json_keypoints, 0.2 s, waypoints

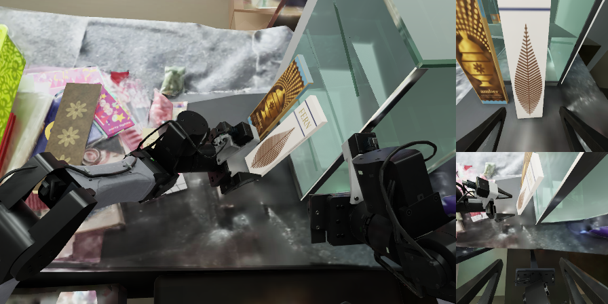R 182 -272 267, 51 -3 -86, 4 -100 6, 91. L 353 -183 80, 17 -93 -33, -98 -18 0, 85. Camera -11 3 830, 44 -17 -88, -6 -99 15
{"right": {"points": [120.2, -268.7, 370.3, 179.8, -217.0, 264.2, 183.9, -327.7, 270.6]}, "left": {"points": [332.4, -71.6, 119.9, 300.8, -192.6, 80.6, 404.4, -173.7, 80.4]}}

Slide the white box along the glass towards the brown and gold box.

{"right": {"points": [120.3, -269.8, 370.5, 179.0, -217.4, 264.1, 183.0, -329.1, 270.2]}, "left": {"points": [334.5, -73.8, 114.3, 304.8, -194.7, 74.3, 407.2, -175.5, 75.7]}}
